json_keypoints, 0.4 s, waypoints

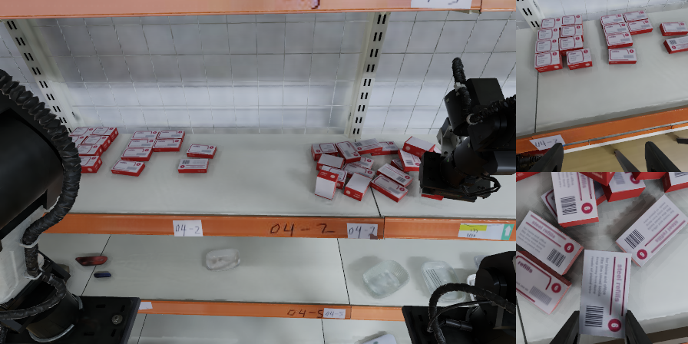R 248 -315 44, 43 -7 -90, -22 -97 -3, 36. L 165 415 137, 74 -14 -65, -17 -99 1, 68. Camera -178 -6 473, 74 5 -67, 4 -100 -3
{"right": {"points": [196.7, -306.8, 151.7, 254.3, -288.0, 44.4, 242.0, -342.7, 42.8]}, "left": {"points": [75.2, 431.0, 215.5, 157.0, 371.2, 137.5, 172.1, 458.1, 136.6]}}

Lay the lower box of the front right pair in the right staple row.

{"right": {"points": [183.4, -282.3, 183.0, 249.7, -238.0, 91.0, 252.7, -278.8, 82.9]}, "left": {"points": [101.4, 392.2, 222.8, 186.7, 315.6, 165.9, 195.5, 399.1, 136.4]}}
